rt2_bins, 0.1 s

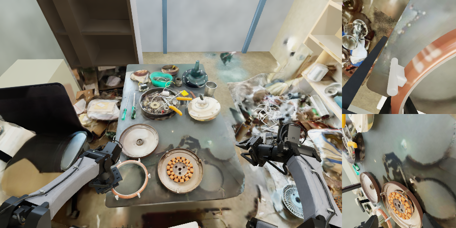R 299 -310 187, 53 46 -71, -55 -46 -70, 51. L 201 250 58, -5 3 -100, 54 -84 -5, 13. Camera -43 16 825, 65 -4 -76, -4 -100 2

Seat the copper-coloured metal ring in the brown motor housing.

0 128 128 128 128 128 128 113 131 122 139 129 129 124 255
